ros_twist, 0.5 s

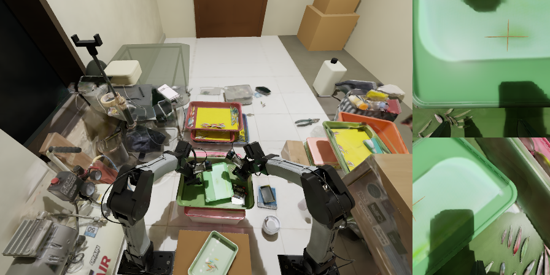R 378 -56 244, 23 52 -82, 85 -51 -8, 0. L 352 122 242, 10 -48 -87, -99 -16 -3, 61. Camera -69 48 1041, 65 4 -76, 3 -100 -3

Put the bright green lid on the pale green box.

right_twist: {linear: {x: -0.002, y: 0.021, z: -0.002}, angular: {x: 0.01, y: 0.00, z: 0.01}}
right_gripper: {position: 0.000}
left_twist: {linear: {x: 0.004, y: -0.022, z: -0.004}, angular: {x: -0.01, y: -0.01, z: 0.00}}
left_gripper: {position: 0.061}
